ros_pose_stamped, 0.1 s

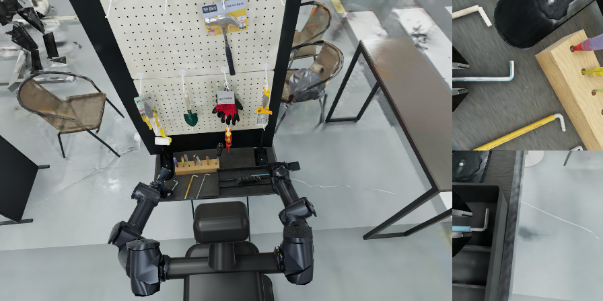R 587 -297 37, 36 1 -93, -93 -6 -36, 16. L 519 298 21, 40 -25 -88, -53 -85 0, 22. Camera -159 -25 1448, 55 -1 -84, -6 -100 -3
right_pose: {position: {x: 0.5871, y: -0.2967, z: 0.0370}, orientation: {x: -0.716, y: 0.674, z: -0.129, w: 0.128}}
right_gripper: {position: 0.0162}
left_pose: {position: {x: 0.5186, y: 0.2981, z: 0.0214}, orientation: {x: 0.933, y: -0.267, z: 0.232, w: 0.068}}
left_gripper: {position: 0.0219}

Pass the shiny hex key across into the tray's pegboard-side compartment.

right_pose: {position: {x: 0.5858, y: -0.2949, z: 0.0443}, orientation: {x: -0.716, y: 0.674, z: -0.127, w: 0.128}}
right_gripper: {position: 0.0218}
left_pose: {position: {x: 0.5188, y: 0.2968, z: 0.0210}, orientation: {x: 0.933, y: -0.267, z: 0.233, w: 0.069}}
left_gripper: {position: 0.0000}
